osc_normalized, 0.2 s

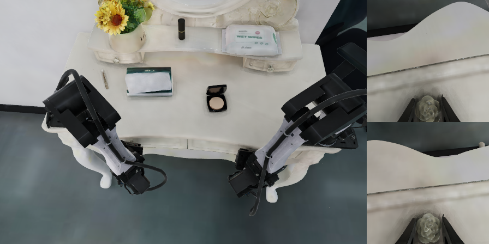R -38 -173 62, 61 13 -78, -1 99 16, 32. L -38 234 60, 67 12 -73, 0 99 17, 32. Camera -384 0 908, 47 6 -88, 9 -100 -1

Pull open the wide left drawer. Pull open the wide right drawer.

[-0.080, 0.001, 0.000, 0.001, 0.005, 0.001, 0.38, -0.076, 0.001, 0.000, -0.001, 0.005, 0.004, 0.39]
